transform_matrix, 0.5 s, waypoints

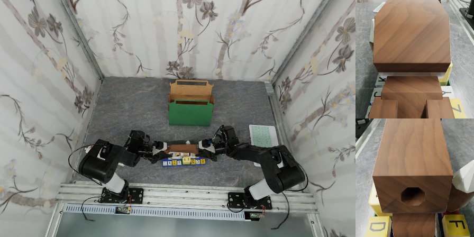R 210 -56 63, -6 91 -42, 100 6 0, 22. L 200 85 59, 5 -96 -28, -100 -5 -2, 23. Camera -122 33 974, 50 2 -86, 4 -100 0
right matrix: -0.026 0.998 -0.060 0.210 0.416 0.065 0.907 -0.056 0.909 -0.002 -0.417 0.063; gripper: 0.022
left matrix: -0.005 -0.999 0.052 0.200 -0.278 -0.049 -0.959 0.085 0.961 -0.020 -0.277 0.059; gripper: 0.023

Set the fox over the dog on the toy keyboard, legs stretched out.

right matrix: -0.033 0.996 -0.083 0.206 0.419 0.089 0.903 -0.052 0.907 -0.005 -0.421 0.071; gripper: 0.000
left matrix: 0.016 -0.999 0.051 0.194 -0.333 -0.054 -0.941 0.089 0.943 -0.002 -0.333 0.047; gripper: 0.000
